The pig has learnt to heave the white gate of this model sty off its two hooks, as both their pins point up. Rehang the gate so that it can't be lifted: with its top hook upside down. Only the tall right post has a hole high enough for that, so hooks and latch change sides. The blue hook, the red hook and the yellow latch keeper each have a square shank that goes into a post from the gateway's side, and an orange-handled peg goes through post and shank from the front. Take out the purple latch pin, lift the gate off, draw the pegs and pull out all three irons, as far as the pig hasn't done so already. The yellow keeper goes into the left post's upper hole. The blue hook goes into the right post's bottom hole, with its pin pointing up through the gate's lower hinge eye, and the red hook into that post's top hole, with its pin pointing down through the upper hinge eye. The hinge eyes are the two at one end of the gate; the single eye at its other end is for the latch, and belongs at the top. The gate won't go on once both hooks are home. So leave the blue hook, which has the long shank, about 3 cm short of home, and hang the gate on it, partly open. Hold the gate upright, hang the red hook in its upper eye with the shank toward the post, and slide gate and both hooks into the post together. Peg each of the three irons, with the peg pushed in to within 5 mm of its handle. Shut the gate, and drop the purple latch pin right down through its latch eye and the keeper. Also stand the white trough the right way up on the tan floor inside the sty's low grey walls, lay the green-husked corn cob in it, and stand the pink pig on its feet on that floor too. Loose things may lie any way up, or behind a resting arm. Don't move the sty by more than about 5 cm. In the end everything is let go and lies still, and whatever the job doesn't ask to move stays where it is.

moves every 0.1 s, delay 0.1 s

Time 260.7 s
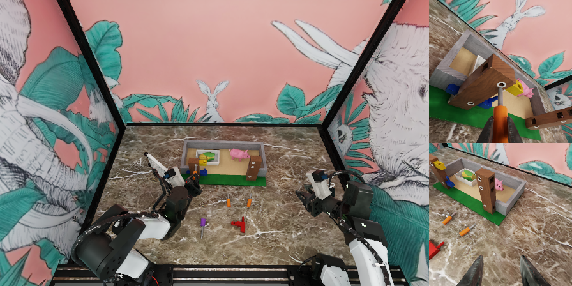C550 R579679335452552571583501555043 L485693362522522595575434498015

hold
L500499502
L500498505
L500498507
L501497506
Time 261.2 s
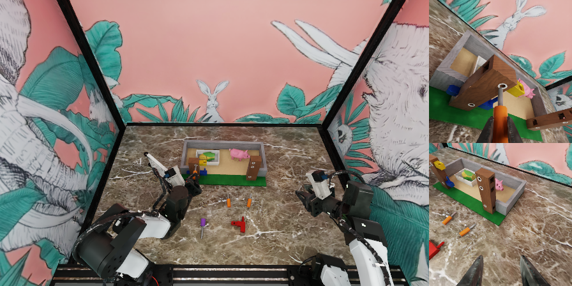C550 R579679335452552571583501555043 L484694363521522595575434498015

L501497508
L500500500500500500490
L500500500
hold
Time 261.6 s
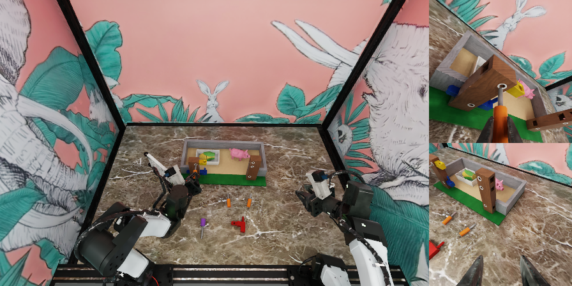C550 R579679335452552571583501555043 L484694364521522595575434498015

hold
L500499499500501500490
L500497499500502500490
L500497501498502500490
L500500500500500500490
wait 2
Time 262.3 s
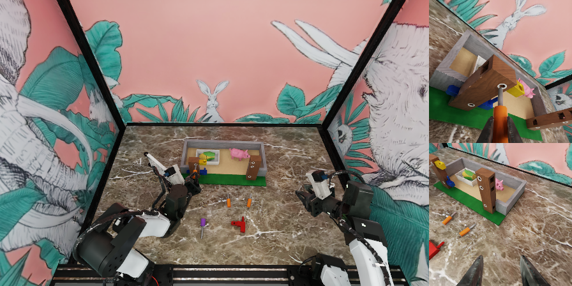C550 R579679335452552571583501555043 L484694364522523595575434498015

hold
L501498500500502500490
L501497500500503500490
L501496502498503500490
L501495504495502500490
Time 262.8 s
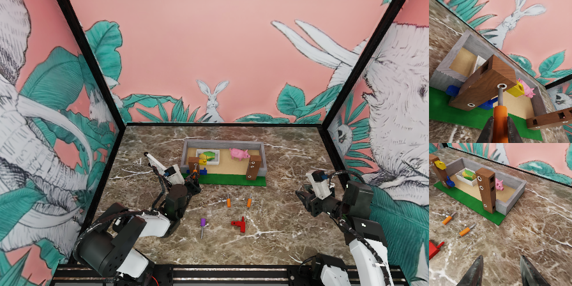C550 R579679335452552571583501555043 L484694364523523595576435497015

L502496506495497500490
L504497507497492499490
L504498507501491498490
L502503505504491498490
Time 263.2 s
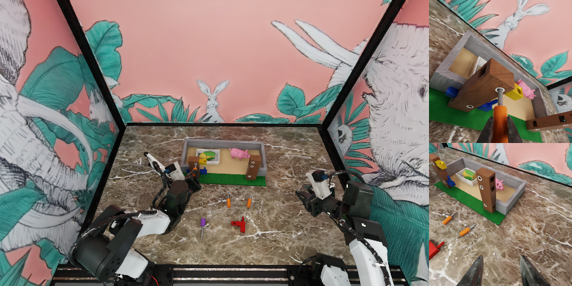C550 R579679335452552571583501555043 L485693366519525595576435502015

L500502505508495498490
L500502504509499498490
L499501503507505499490
L499500501504509500490
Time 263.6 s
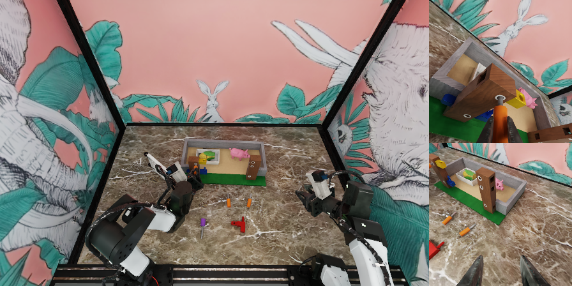C550 R579679335452552571583501555043 L485693369516518597575434500015

L500499502499510500490
L501499501495510500490
L502499501494504500490
L503500502493499501490
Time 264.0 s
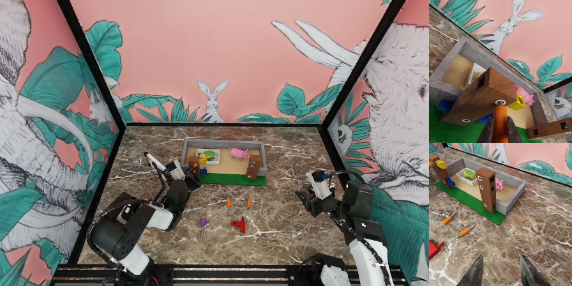C550 R579679335452552571583501555043 L484693370524520595575434494015

L503500503496497500490
L501500504499496499490
L501501501500497499490
L501501500500497499490
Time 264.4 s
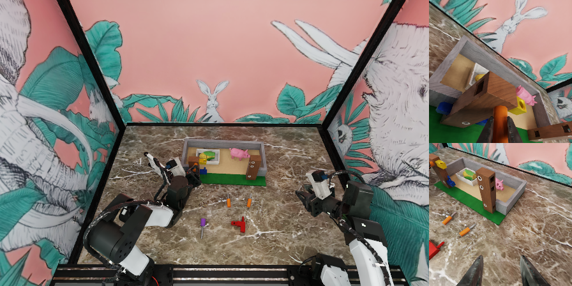C550 R579679335452552571583501555043 L485693372522522595576435497015

hold
hold
hold
hold
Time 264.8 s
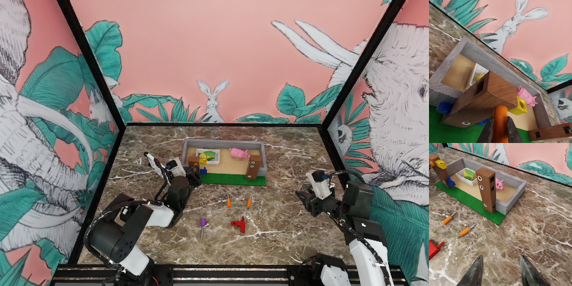C550 R579679335452552571583501555043 L485693372521522595576435498015

hold
hold
hold
hold
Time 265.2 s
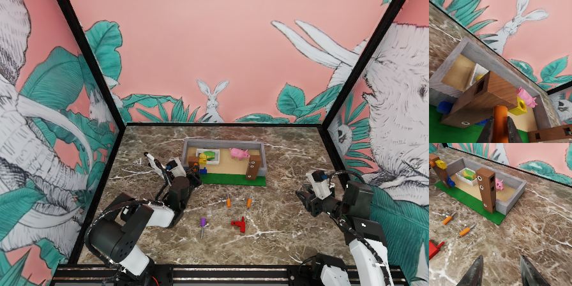C550 R579679335452552571583501555043 L485693372520521596576435499015

L500500500500500499533
L500500500500500499533
L500500500500500500525
hold
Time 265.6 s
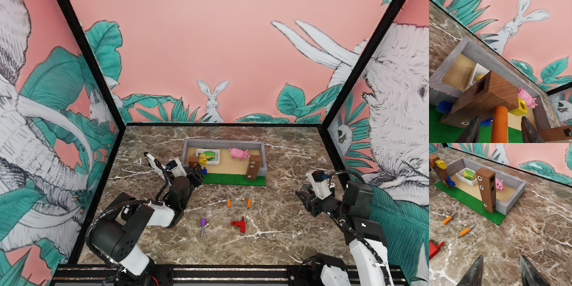C550 R579679335452552571583501555043 L485693372520522596575434500046

L499498496
L498497492
L496495483
L494494475
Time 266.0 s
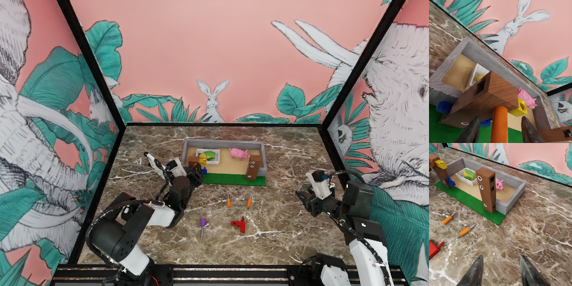C550 R579679335452552571583501555043 L485692372520521596575433499046

L492498470500501505500
L492505470499501509500
L494514475498500517500
L495519478497500523500
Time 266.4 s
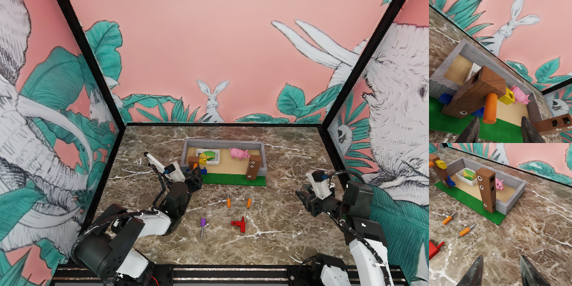C550 R579679335452552571583501555043 L485689364520519596576435497046

L496522481498500527500
L495524482498500530500
L494525483499499531500
L494526484499499532500
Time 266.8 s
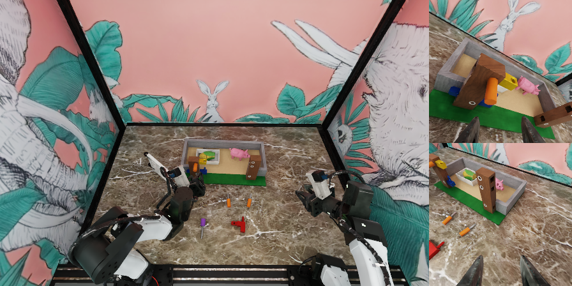C550 R579679335452552571583501555043 L487693360517522596588453495046

L495529488498499533500
L496528492498499534500
L501524503499499533500
L507518513500499530500
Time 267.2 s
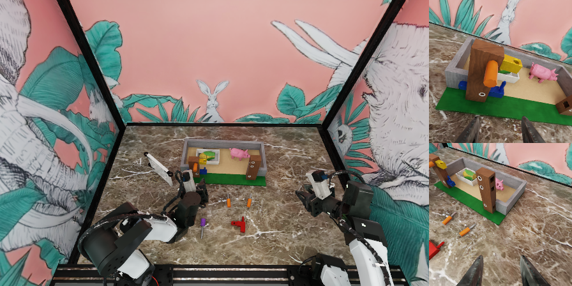C550 R579679335452552571583501555043 L489701358510527596598480496046

L506510514501499522500
L504507513501500517500
L500507510500500514500
L501507511500500512500
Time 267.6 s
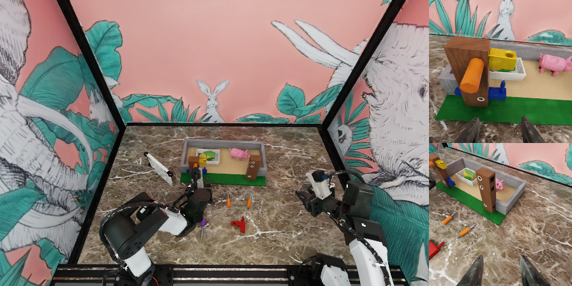C550 R579679335452552571583501555043 L492704364505527596600497496046

L501506511500500510500
L500505509500500508500
L498504507500500507500
L496503507500500506500
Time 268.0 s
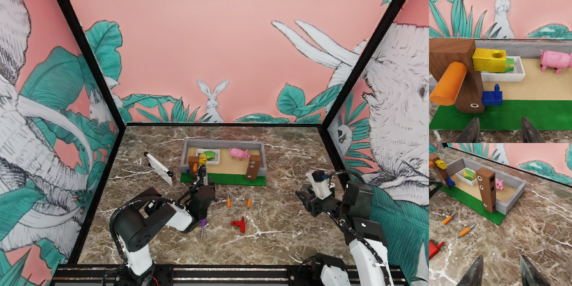C550 R579679335452552571583501555043 L495706366504527596600503495046

L495504508500500505500
L495504509500500504500
L495504507500500503500
L496502504
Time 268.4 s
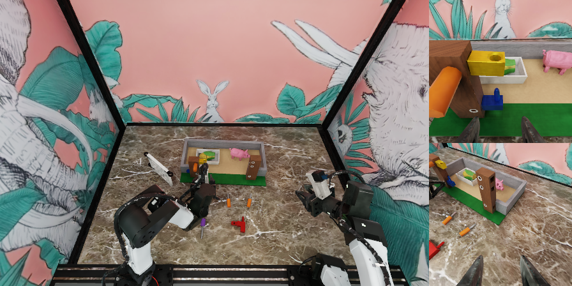C550 R579679335452552571583501555043 L494707369503527596600505496046

L497501502
L497501501
L497501501
L497502500
L496502500
L496502500
L496502500
L496502500
L496502500
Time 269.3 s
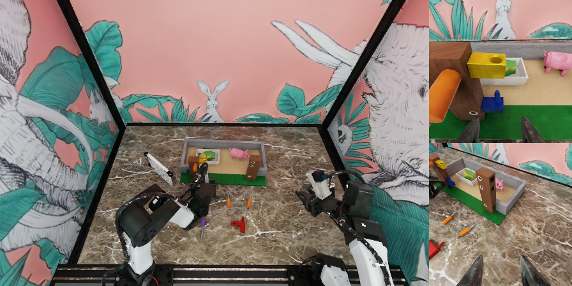C550 R579679335452552571583501555043 L494707369503527596600505496046

L497502500
L498502499
L498502499
L498502499
L498502499
L498502499
L498502499
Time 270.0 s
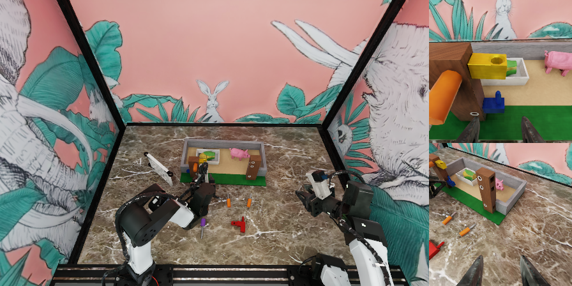C550 R579679335452552571583501555043 L494707370503527596600506496046

L498502499
L498502499
L498502499
L498501498
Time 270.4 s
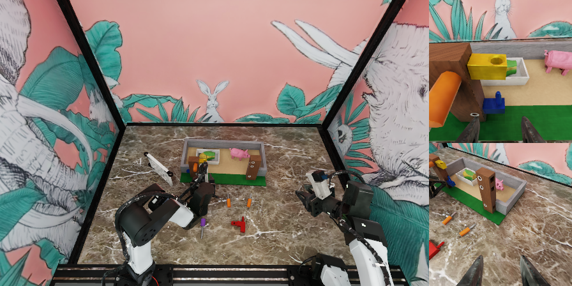C550 R579679335452552571583501555043 L494707370503527596600507495046

L498501498
L498502498
L498501498
L498501498
L498501498
L498501498
L498501498
L498501498
L498501498
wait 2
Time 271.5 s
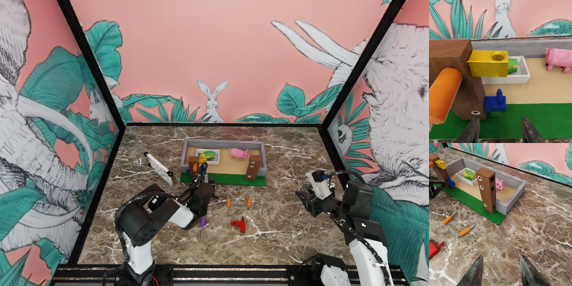C550 R579679335452552571583501555043 L493708369503528596600507495046

hold
L500498500
L500498500
L500498500
L500498500
L500498500
L500498500
L500498500
L500498500
L500498500
L500498501
L500498501
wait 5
L501499501501500500477
L501499502501500500477
L501501505501500500488
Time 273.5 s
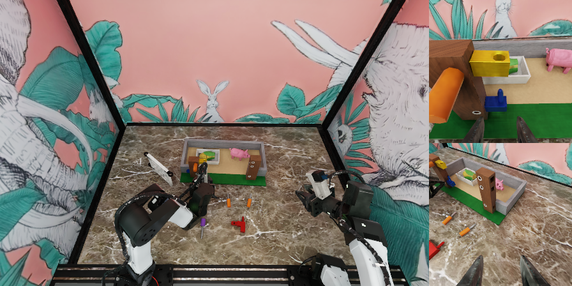C550 R579679335452552571583501555043 L493707369503527596600507495024

L501502508
L501503508
L503505509
L505506511
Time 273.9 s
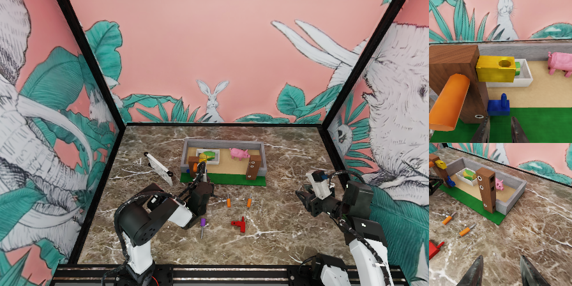C550 R579679335452552571583501555043 L492706371502526597600506496024

L505507510
L505508510
L505508510
L506508510
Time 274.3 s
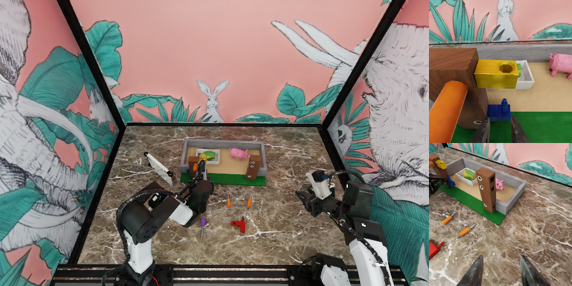C550 R579679335452552571583501555043 L492707373502526597600506496024

L505508511
L505508511
L505508510
L505508510
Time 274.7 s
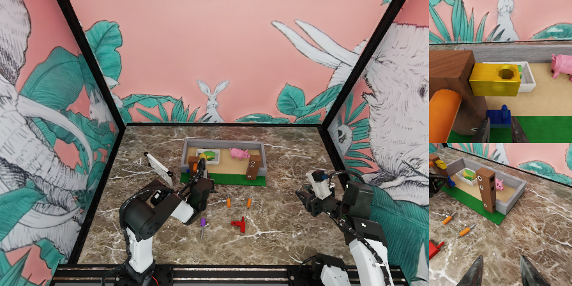C550 R579679335452552571583501555043 L492708375502526597600506496024

L506508511
L505508510
L505507509
L505507507
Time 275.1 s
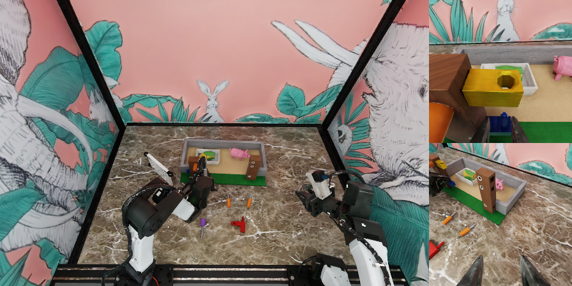C550 R579679335452552571583501555043 L492708377502526597600506496024

L504507506
L504507505
L504507504
L504507504
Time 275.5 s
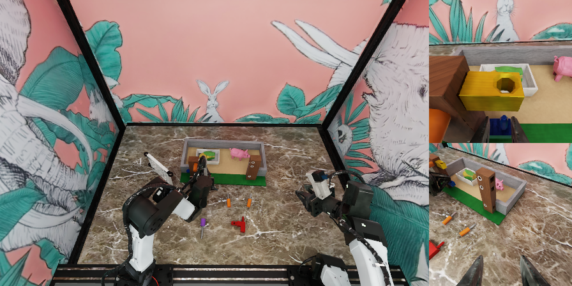C550 R579679335452552571583501555043 L492709378503526597600506496024

L504507504
L504507504
L504506504
L504506504
L503505503
L502504502
L502504502
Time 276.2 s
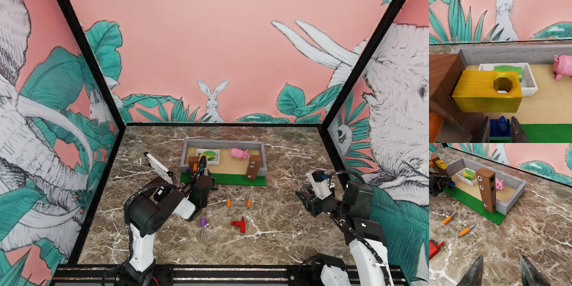C550 R579679335452552571583501555043 L493709378503526596600506495024

L502504502
L502503502
L502502502
L501502501
